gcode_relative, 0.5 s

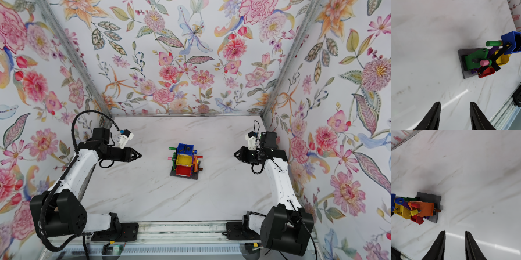R 300 -277 189, 50 43 -76, 0 -87 -49, 25. L 306 229 187, 33 -61 -72, -35 -79 51, 38. Camera -120 -61 901, 64 0 -77, -1 -100 0

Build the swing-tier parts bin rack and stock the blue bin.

T1 G91 G1 X0.0 Y0.0 Z0.0 A0.0 B0.0 C0.0 S25.3
T2 G91 G1 X-6.0 Y12.7 Z-1.0 A-0.6 B2.4 C8.6 S38.9
